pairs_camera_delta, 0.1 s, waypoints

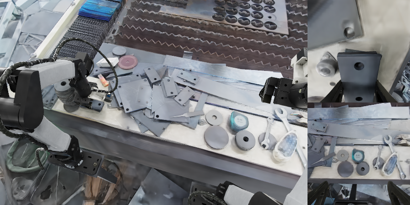R 351 -14 517, 11 3 99, 97 23 -12, 93. L -277 -1 826, -1 48 88, -19 86 -47, 50. Camera 753, 0 -47 -88

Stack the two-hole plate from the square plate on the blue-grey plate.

L: rotation rx=+0.2 ry=-0.9 rz=-0.2 grip=+13
